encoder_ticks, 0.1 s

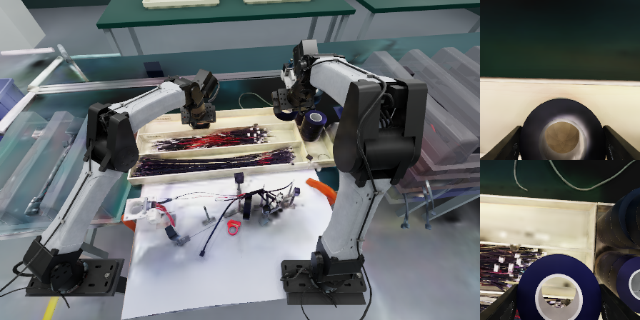R joints 4 112 95 -44 -3 -5, 488 -265 159, 48 9 -87, 17 -98 -1, 80. L joints -31 154 142 -56 -19 -34, 543 53 54, 48 10 -87, 13 -99 -4, 79. Camera -72 -104 626, 59 0 -81, 0 -100 0
2095,3327,3126,1552,2009,1991,80,1699,3798,3663,1413,1832,1663,79

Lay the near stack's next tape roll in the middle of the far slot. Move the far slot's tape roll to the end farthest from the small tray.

2177,3442,3250,1589,2078,2096,69,1738,3669,3548,1446,1855,1711,69
